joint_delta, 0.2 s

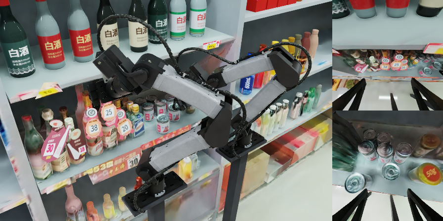R joints 28 60 29 -18 14 15, 271 -110 113, 69 10 -72, 14 -99 0, 80. L joints 43 40 66 -66 34 26, 193 262 325, 84 3 -54, 3 -100 -1, 93. Camera -586 578 777, 69 -49 -54, -58 -81 0

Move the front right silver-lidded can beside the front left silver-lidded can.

R470522494508461468501
